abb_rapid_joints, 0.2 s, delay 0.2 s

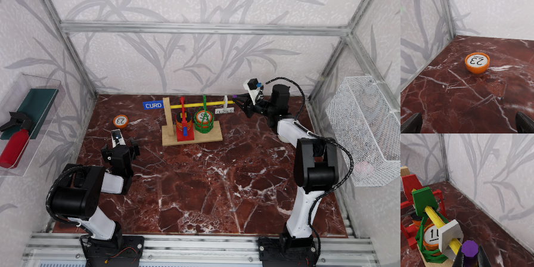R joints 5 115 80 18 -52 -13, 524 -132 226, 53 83 -17, 84 -54 0, 14. L joints -5 93 20 53 -28 -3, 380 348 96, 87 39 -30, 37 -92 -11, 96. Camera -146 6 945, 57 0 -82, 2 -100 1
T_ROB_R: MoveAbsJ [4.7,114.8,79.9,17.6,-52.2,-13.2], vmax, fine, tool0;
T_ROB_R: g_MoveTo 14.2;
T_ROB_L: MoveAbsJ [-4.7,93.5,20.4,53.1,-27.9,-2.9], vmax, fine, tool0;
T_ROB_L: g_MoveTo 95.8;

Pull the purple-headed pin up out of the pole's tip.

T_ROB_R: MoveAbsJ [4.6,112.2,83.9,11.7,-52.3,-13.6], vmax, fine, tool0;
T_ROB_R: g_MoveTo 0.0;
